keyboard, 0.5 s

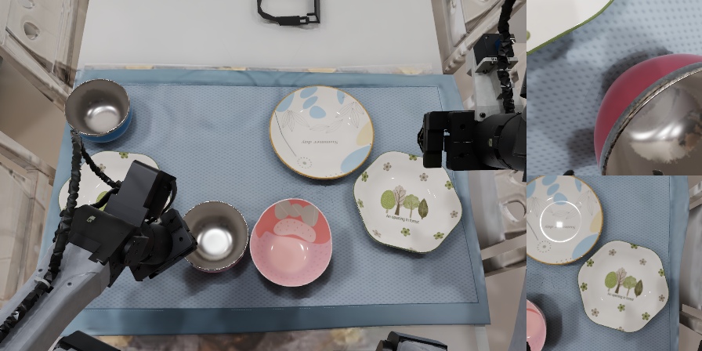R 265 539 277, -2 88 48, 100 0 4, 93. L -110 770 188, 29 94 16, 81 -33 48, 43. Camera 850, 3 92 38, 100 -3 0

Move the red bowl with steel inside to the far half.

L> d2 f11 w1
